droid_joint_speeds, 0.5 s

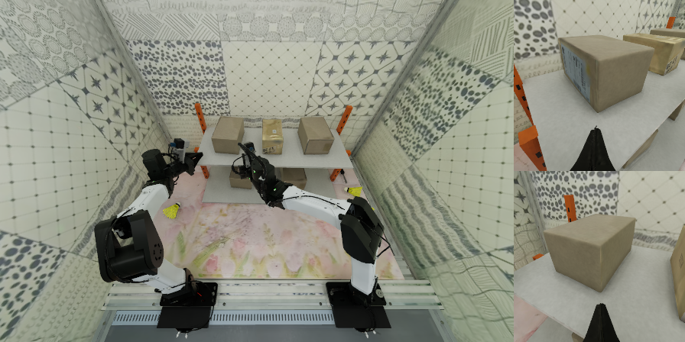R joints 50 115 89 20 24 2, 449 112 286, 90 43 -10, 43 -90 0, 0. L joints 17 94 63 20 55 8, 471 300 275, 77 -63 -12, -63 -77 3, 0. Camera -36 57 783, 63 0 -77, 0 -100 0

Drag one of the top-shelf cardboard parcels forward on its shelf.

[-0.03, 0.10, 0.14, -0.02, -0.05, -0.01, 1.00, 0.00, 0.13, 0.15, 0.01, 0.05, -0.01, 1.00]
